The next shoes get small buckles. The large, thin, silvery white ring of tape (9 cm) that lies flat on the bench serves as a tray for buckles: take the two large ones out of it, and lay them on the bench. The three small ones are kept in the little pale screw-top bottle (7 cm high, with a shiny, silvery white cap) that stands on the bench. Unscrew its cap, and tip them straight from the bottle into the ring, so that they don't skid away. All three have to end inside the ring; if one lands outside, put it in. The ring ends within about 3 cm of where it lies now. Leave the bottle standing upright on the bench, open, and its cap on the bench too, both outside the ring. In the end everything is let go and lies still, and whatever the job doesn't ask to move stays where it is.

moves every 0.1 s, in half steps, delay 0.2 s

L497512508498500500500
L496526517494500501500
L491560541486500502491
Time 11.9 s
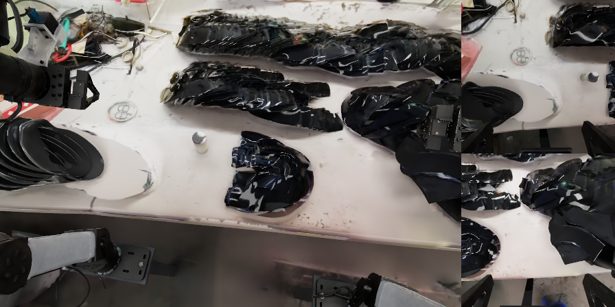C565 R589610305507589546599500486095 L418616332509590543598499482094

L487586562480500502491
L481606579476500505487
L479610585479500506492
L476608587481500506488
L475608585481500506492
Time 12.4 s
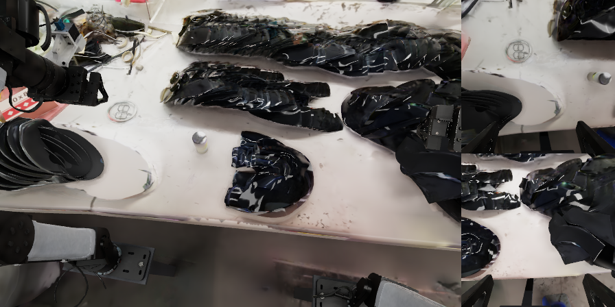C565 R589610305507589546599500486095 L416631340509595531598496483081

L473608585481500506488
L471606586479498506492
L470598590481498508488
L468596590483498508492
L469598582481498506488
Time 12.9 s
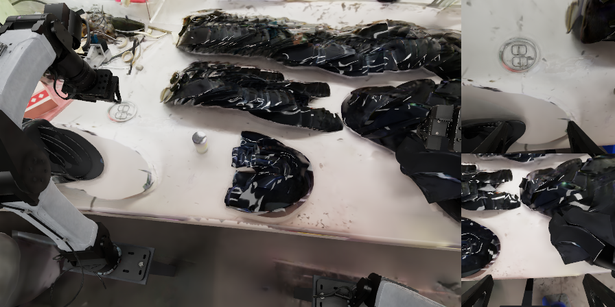C565 R589610305507589546599500486095 L413656355506599512599496484062

L470602576479498506492
L474596553480498504494
L479590529484500504500
L484564502488500503500
L488540499
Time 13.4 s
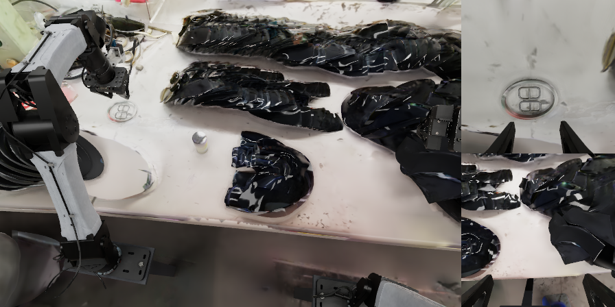C565 R589610305507589546599500486095 L409678372503600501599497485048

L490522497
L491518491
L491514489494500501500
L492512487492500499500
L492512487492500499500
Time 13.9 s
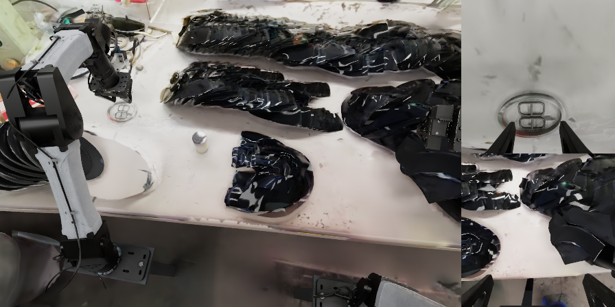C565 R589610305507589546599500486095 L409684374502600501599498485047

L492512487492500499500
L494512487492500499500
L497508488494500501500
L499504490
L499500494
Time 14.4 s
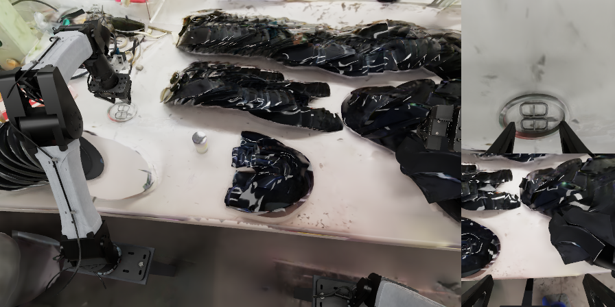C565 R589610305507589546599500486095 L408685373502600499599498485047

L500500496
hold
hold
hold
hold
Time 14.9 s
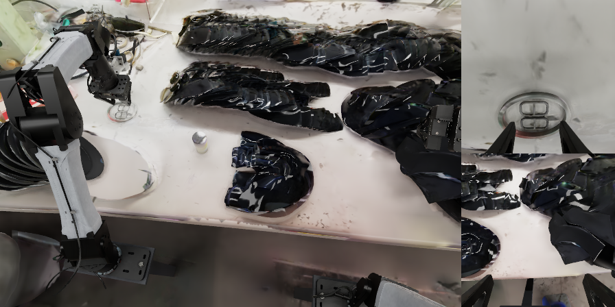C565 R589610305507589546599500486095 L407686372502600498599498485047

hold
hold
L498508500
L494520499
L494518501
L493508507
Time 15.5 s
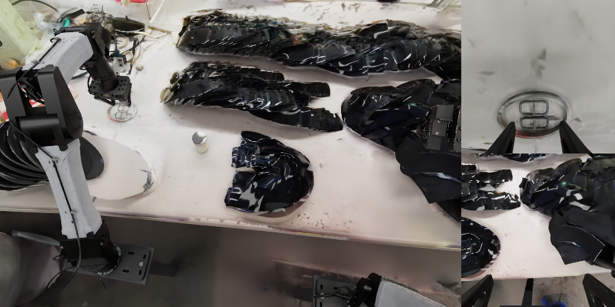C565 R589610305507589546599500486095 L407687371502600496599498485047

L493500513
L495498513
L497498510
L497498510
L497498508
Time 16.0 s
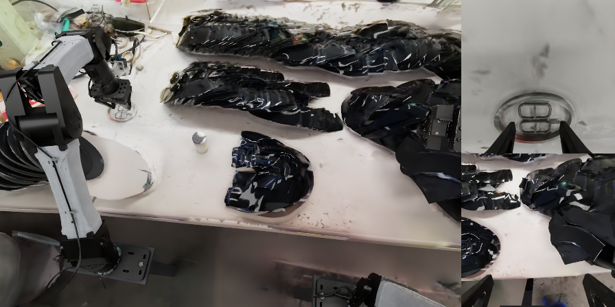C565 R589610305507589546599500486095 L407688370502600496599498485047

L499498506
L498498504
hold
hold
L500504502
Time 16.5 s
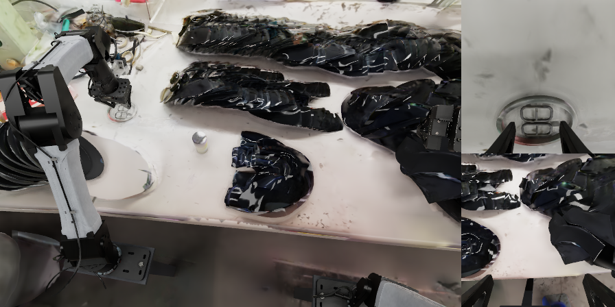C565 R589610305507589546599500486095 L407688371502600497599498485047

L500510500
L500514500
L500518498
L502520498
L502522498
L502520496
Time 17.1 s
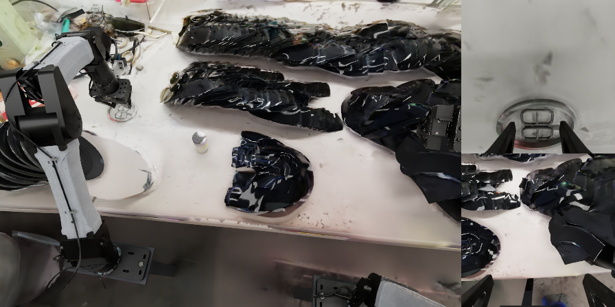C565 R589610305507589546599500486095 L407689372501600498599498485047

L502516496
L502514496
L502514496
L502514496
L501514494
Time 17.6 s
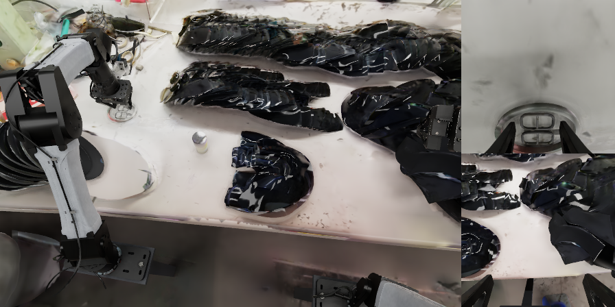C565 R589610305507589546599500486095 L406690372501600499599499485047

L501512494
L502508496
L500504498
L502504498
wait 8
L500504498498500498460
L500504498498500498460
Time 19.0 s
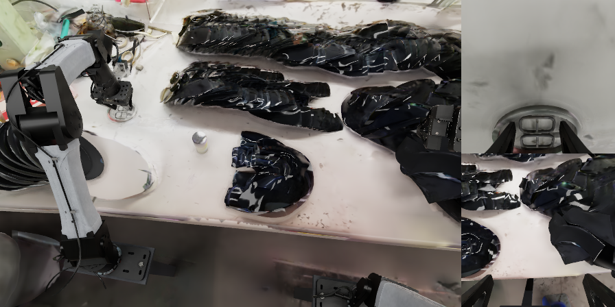C565 R589610305507589546599500486095 L407692372501600498599498485047

L502502498498500498466
L502502498498500498466
L502502498498500498466
L502488498
L502472498
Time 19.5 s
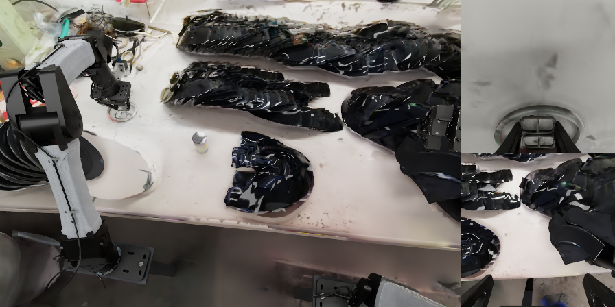C565 R589610305507589546599500486095 L406692372500600498599499485035

L502458498
L502444500
L500446504
L501454508506500499490
L500464504
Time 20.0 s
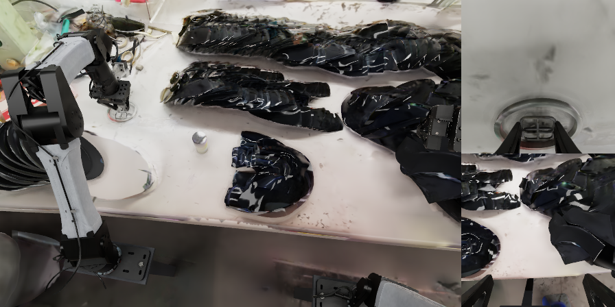C565 R589610305507589546599500486095 L406690370501600495599498485035

L501466506506500499490
L499466510508500501490
L499466512508500501490
L499468512510500501490
L499472510508500501490
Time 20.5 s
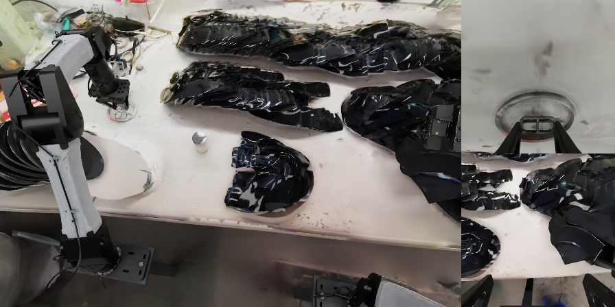C565 R589610305507589546599500486095 L406688370501600493599498485035

L499476508508500501490
L499476506508500501490
L499478506506500501490
L500488504
hold
